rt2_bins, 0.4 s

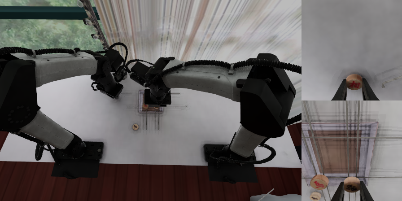R 194 -13 47, 1 1 -100, 2 -100 -1, 24. L 253 192 16, -1 0 -100, -48 -88 0, 24. Camera -38 2 614, 41 2 -91, 2 -100 -1

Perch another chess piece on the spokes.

0 128 128 128 128 127 129 125 128 129 128 128 128 129 210
